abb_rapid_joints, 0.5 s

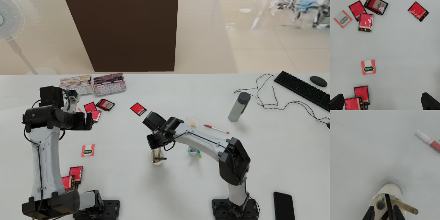R joints 53 111 94 -54 -2 29, 264 51 128, 17 29 -94, 42 -88 -20, 24. L joints 12 77 98 -84 7 11, 276 347 307, 46 -2 -89, -2 -100 1, 95. Camera -128 7 976, 57 -1 -82, -1 -100 0
T_ROB_R: MoveAbsJ [53.1,110.5,94.1,-53.9,-2.0,29.1], vmax, fine, tool0;
T_ROB_R: g_MoveTo 23.9;
T_ROB_L: MoveAbsJ [11.9,77.3,98.3,-84.4,6.9,10.9], vmax, fine, tool0;
T_ROB_L: g_MoveTo 94.5;

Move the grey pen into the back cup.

T_ROB_R: MoveAbsJ [53.6,111.8,91.0,-48.5,-1.8,29.9], vmax, fine, tool0;
T_ROB_R: g_MoveTo 24.5;
T_ROB_L: g_MoveTo 94.6;
